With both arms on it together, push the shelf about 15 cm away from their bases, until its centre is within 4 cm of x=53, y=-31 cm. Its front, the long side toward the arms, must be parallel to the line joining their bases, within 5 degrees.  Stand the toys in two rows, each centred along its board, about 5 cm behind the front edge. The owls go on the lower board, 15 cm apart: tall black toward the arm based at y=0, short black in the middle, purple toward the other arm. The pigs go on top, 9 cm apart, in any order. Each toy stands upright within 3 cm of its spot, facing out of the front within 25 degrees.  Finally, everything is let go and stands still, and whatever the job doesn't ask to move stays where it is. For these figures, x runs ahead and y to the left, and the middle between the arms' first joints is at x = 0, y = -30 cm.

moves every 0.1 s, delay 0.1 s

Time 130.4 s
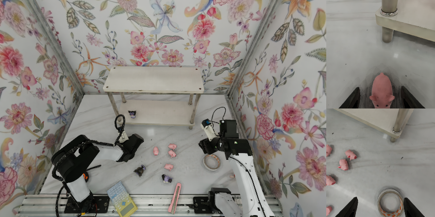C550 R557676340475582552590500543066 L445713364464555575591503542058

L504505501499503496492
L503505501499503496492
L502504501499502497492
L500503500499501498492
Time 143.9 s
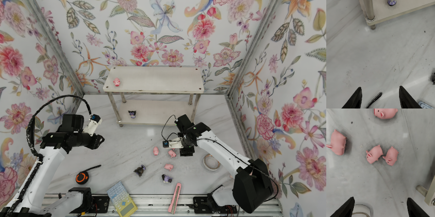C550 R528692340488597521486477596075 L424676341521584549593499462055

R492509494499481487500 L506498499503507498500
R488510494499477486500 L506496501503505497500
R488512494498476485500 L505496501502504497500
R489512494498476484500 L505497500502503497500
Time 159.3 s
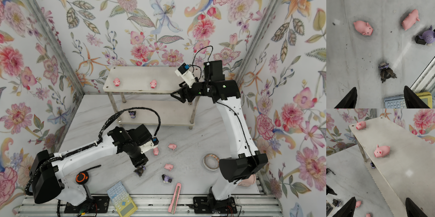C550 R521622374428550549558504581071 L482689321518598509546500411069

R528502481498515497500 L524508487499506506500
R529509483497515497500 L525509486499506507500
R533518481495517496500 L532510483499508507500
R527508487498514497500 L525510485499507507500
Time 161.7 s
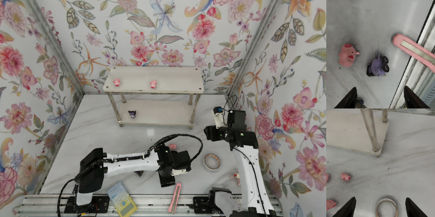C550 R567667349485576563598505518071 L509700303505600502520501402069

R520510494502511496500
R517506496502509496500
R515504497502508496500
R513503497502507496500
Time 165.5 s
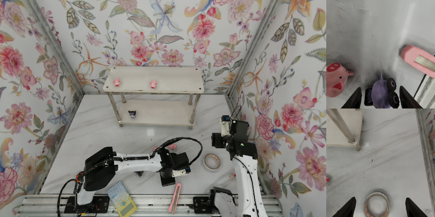C550 R576674345500577564600499500071 L511714305507600499517498401053

L501500500500500500492
L501499500500500500492
L500499500500500500492
L500499500500500500492
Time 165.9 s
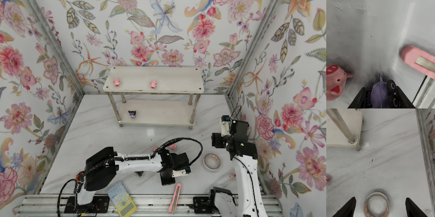C550 R576674345500577564600499500071 L511714305508600499517497401041

L500499500500500500492
L500499500500500500492
L500499500500500500492
L500499500500500500492
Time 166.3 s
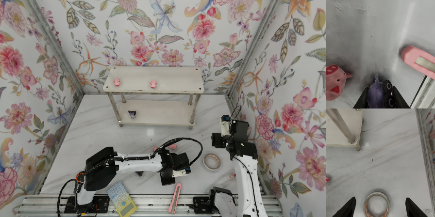C550 R576674345500577564600499500071 L511714305508600499517497401034

L500499500500500500495
L500499500500500500495
L500495500500500500506
L500492500
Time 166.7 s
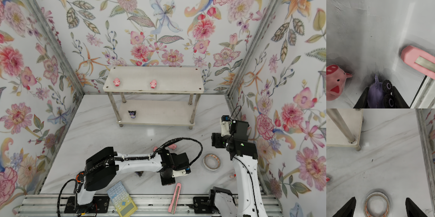C550 R576674345500577564600499500071 L511714305508600499517497401034

L500484501
L501477501
L502470501
L500465500
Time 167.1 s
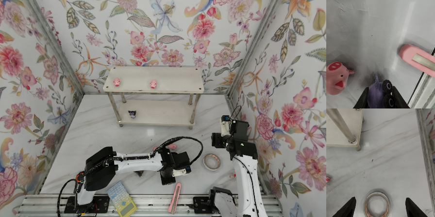C550 R576674345500577564600499500071 L512711305507600498517497401034

L498471499
L497478499
L497484499
L499484500
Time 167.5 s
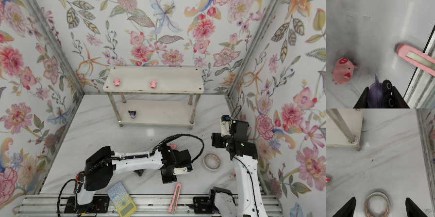C550 R576674345500577564600499500071 L511707305505600498517497401034

L501484500501500497500
L502484501501500496500
L502486501501500496500
L502490501
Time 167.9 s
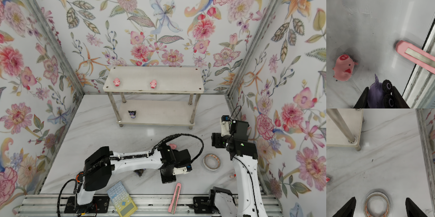C550 R576674345500577564600499500071 L511705305507600498517497401034

L501495500
hold
L500502500
L500502500
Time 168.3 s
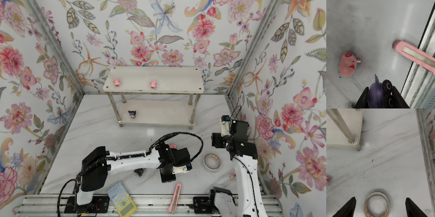C550 R576674345500577564600499500071 L511703305508600499517497401034

L500502500
L500502500
L500502500
L500502500
L500502500
hold
L500502500
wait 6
L502490512500501496500
L504479524501502492500
L509474536501502487500
L515470540502504483500
L519470539502506480500
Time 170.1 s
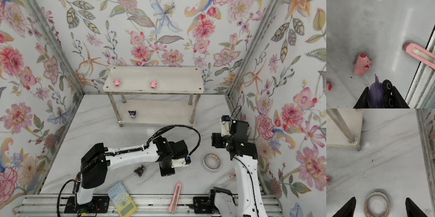C550 R576674345500577564600499500071 L512700315515599498517495402034

L518475524502506484500
L521477525502506483500
L524478528503506482500
L528479536503507479500
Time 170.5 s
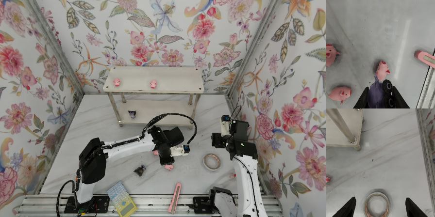C550 R576674345500577564600499500071 L515696324527596497513493401034

L523484530503505483500
L524490531503506484500
L526495531502507484500
L528497533502507483500
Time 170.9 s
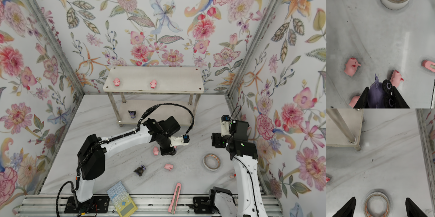C550 R576674345500577564600499500071 L519692334541591498509494401034

L528497538502507481500
L529495540503507478500
L530495536503508478500
L529495532503508478500
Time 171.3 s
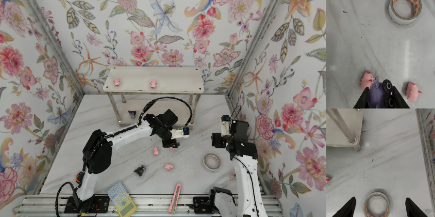C550 R576674345500577564600499500071 L524694347554584497506493400034

L527495527503508479500
L526493525504508480500
L524491524504508481500
L523490524504507482500
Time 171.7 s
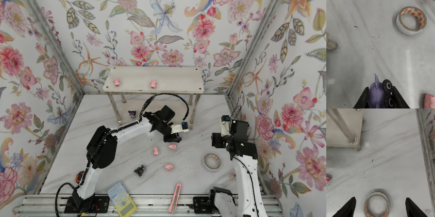C550 R576674345500577564600499500071 L528696355565575495500493400034

L521490525504506482500
L519490526505506483500
L518489528505506483500
L518487530506505484500
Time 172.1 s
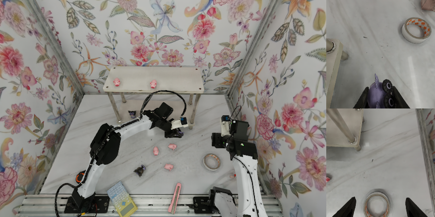C550 R576674345500577564600499500071 L531696363574567494497495400034

L517485530506505485500
L515485529506504485500
L513485528506504486500
L511486527506504487500
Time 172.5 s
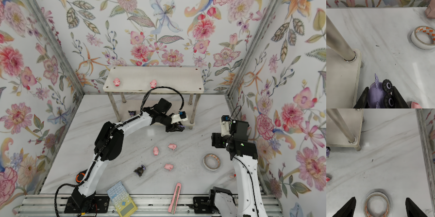C550 R576674345500577564600499500071 L533694372580559496496499400034

L510486528507503487500
L509485528507503487500
L508486528507503488500
L508486528507503488500
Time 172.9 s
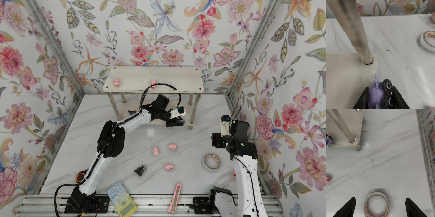C550 R576674345500577564600499500071 L534692381585553498496503400034

L506487526507503489500
L504489523507503490500
L503491520507503491500
L503493518507503491500
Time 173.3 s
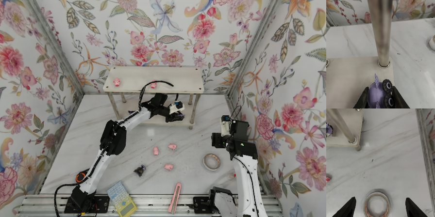C550 R576674345500577564600499500071 L533691390588547501497507400034

L504497513506503492500
L505501509505503493500
L506502505505503494500
L507503503504503494500
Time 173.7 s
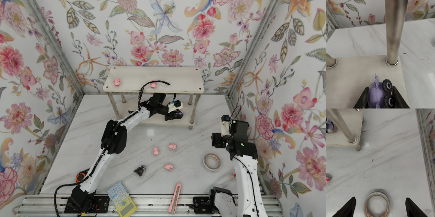C550 R576674345500577564600499500071 L533693393590545502498509400034

L506504501504503495500
L505507500503503496500
L504511499501502497500
L504511499501502497500
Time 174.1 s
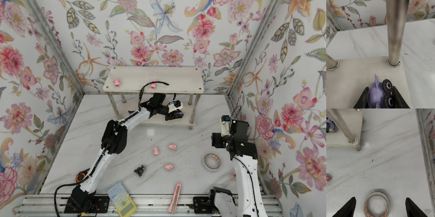C550 R576674345500577564600499500071 L533693393590543503497512401034

L504511499501502497500
L504510500501502497500
L504509500501502497500
L504509499501502497500
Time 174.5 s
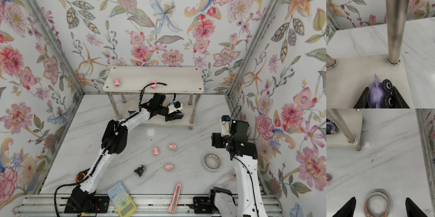C550 R576674345500577564600499500071 L533695394590543503497512401034

L504508499501502497500
L504507499501502497500
L504504499501502497500
L503505499501502497500
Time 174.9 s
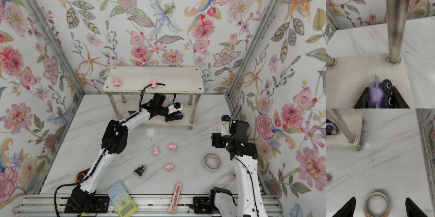C550 R576674345500577564600499500071 L533696394591542503497512401034

L503506498500502498500
L504505498500502498500
L503504499
L502504499
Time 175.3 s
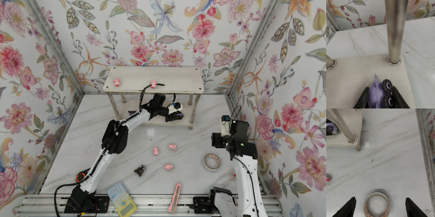C550 R576674345500577564600499500071 L534696394591541502496513401034

L501504499
L501504499
L500504499
L500504499
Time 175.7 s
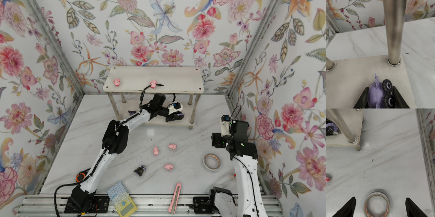C550 R576674345500577564600499500071 L534696394592540502496514401034

L500503499
L500504499
L500503499
L499503500
L499503500
L499503500
L499503499
L499503500
L499503500
L499503500
L499503499
L500503499
L499503500
R488502500497493497495 L500501500
R476503501495486494495 L500500500
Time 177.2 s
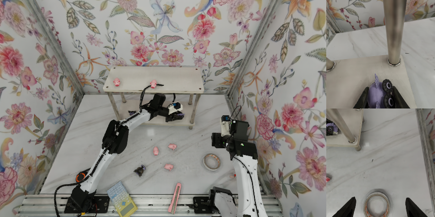C550 R575674345500577564600499501069 L534696394592540501496514401034

R467505500493480491495 L501500499500500500538
R467506498492479489500 L500500500500500500538
R470508495491479487500 L493493501501500499522
R471508494491479487500 L486486502
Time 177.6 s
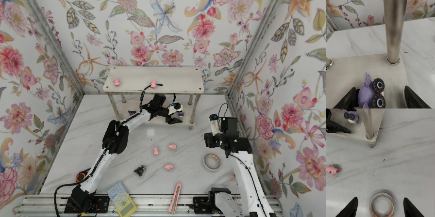C550 R563675346491581558596493525065 L534697393591541501496511401071

R471508493492479486500 L474480499501499500500
R472508492492479486500 L462473499500497501500
R483507493494485489500 L467473499501497501500
R486507493494487490500 L466470498501493501500
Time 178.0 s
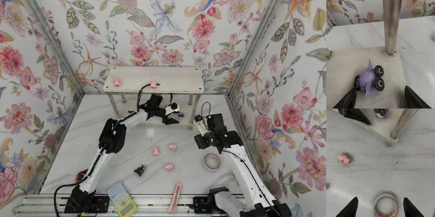C550 R551676346486585550586486548065 L525699392589545500498504400071

R486507493494487490500 L466462495503490500500
R483506493494487490500 L466461493503489501500
R481507492494485489500 L463461496504486501500
R482508491495485489500 L462463498505485501500
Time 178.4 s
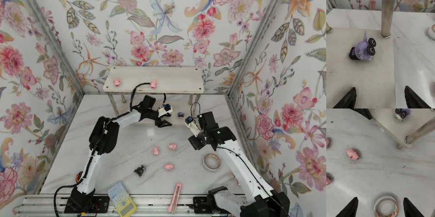C550 R544677345485588545578482561065 L514699387586551504508495400071

R483508491495486489500 L463464496505485500500
R484508491495486489500 L463465495505484500500
R484507492495486489500 L463466495506484500500
R484507491495485489500 L462467494505484501500
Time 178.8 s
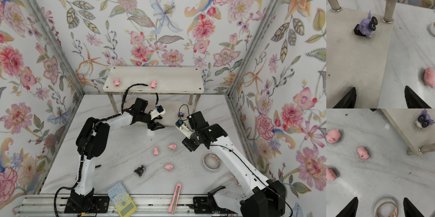C550 R536679343485591539565479573065 L502698381581558513523490403071

R483508490495485489500 L460466495505483501500
R483509489495485488500 L459465496506483501500
R484509489495485488500 L459465495506483501500
R485509489495485488500 L459462496506484502500
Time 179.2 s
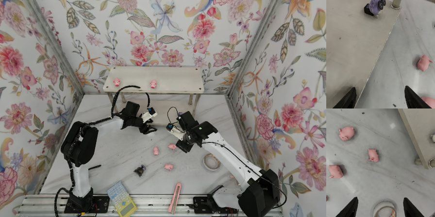C550 R528680342486593534550477583065 L488697376573564523540486409071

R485509489495485488500 L459461497506484502500
R485509488496485488500 L458461496505484502500
R485510488496484488500 L457461495505483502500
R486510487496484487500 L457462495505483503500
